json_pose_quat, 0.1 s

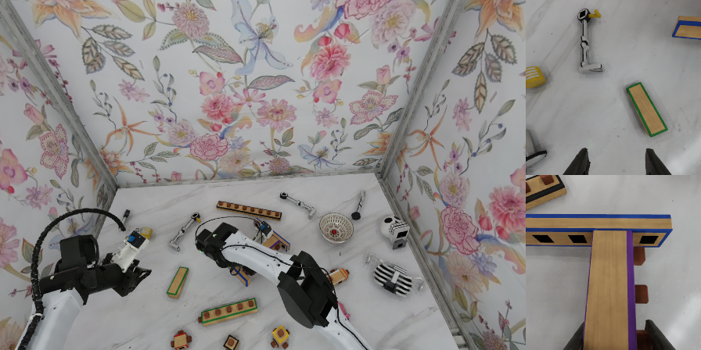R 364 -27 58, 38 -50 -77, -75 -66 6, 43. L 304 304 149, 54 -34 -77, -60 -80 -6, 46. Camera -60 -28 866, 70 -3 -72, -6 -100 -2
{"right": {"position": [0.364, -0.027, 0.058], "rotation": [0.163, 0.862, -0.380, 0.293], "gripper": 0.043}, "left": {"position": [0.304, 0.304, 0.149], "rotation": [0.077, 0.890, -0.307, 0.328], "gripper": 0.046}}

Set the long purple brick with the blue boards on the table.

{"right": {"position": [0.374, -0.025, 0.052], "rotation": [0.158, 0.841, -0.388, 0.343], "gripper": 0.000}, "left": {"position": [0.315, 0.305, 0.165], "rotation": [0.068, 0.878, -0.317, 0.351]}}
